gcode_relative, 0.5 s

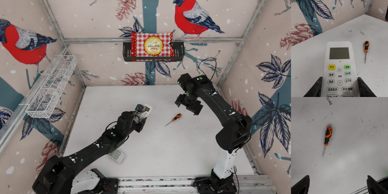R 351 -182 202, 12 -7 -99, -59 -81 -1, 92. L 315 83 191, 77 -48 -43, -57 -82 -10, 55. Camera -123 66 884, 64 -1 -77, -1 -100 0

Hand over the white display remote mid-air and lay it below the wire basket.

T1 G91 G1 X0.3 Y0.5 Z0.4 A0.3 B0.1 C0.1 S93.0
T2 G91 G1 X22.9 Y118.9 Z-3.4 A-0.4 B2.0 C17.1 S13.9
